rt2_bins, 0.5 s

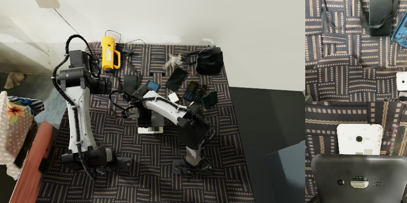R 212 42 114, 0 -7 -100, 100 6 -1, 75. L 274 250 312, 46 -2 -89, 0 -100 2, 94. Camera -132 13 932, 49 0 -87, 4 -100 2

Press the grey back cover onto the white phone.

0 127 125 84 131 129 127 81 128 128 128 128 128 128 0
